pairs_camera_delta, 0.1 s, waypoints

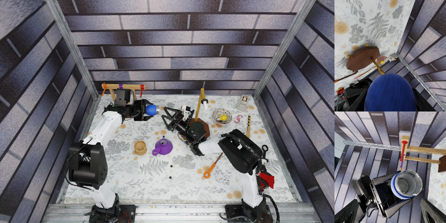R -12 9 852, -77 -62 18, -15 44 89, 91. L -85 -7 882, 68 -2 73, -4 -100 0, 60. Camera 893, 0 -63 -78

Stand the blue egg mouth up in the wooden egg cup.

R: position x=-7 y=+2 z=+1 rotation rx=-0.5 ry=-0.6 rz=-0.8 grip=-1 | L: position x=+8 y=-16 z=-22 rotation rx=+4.7 ry=+3.8 rz=+0.1 grip=-41
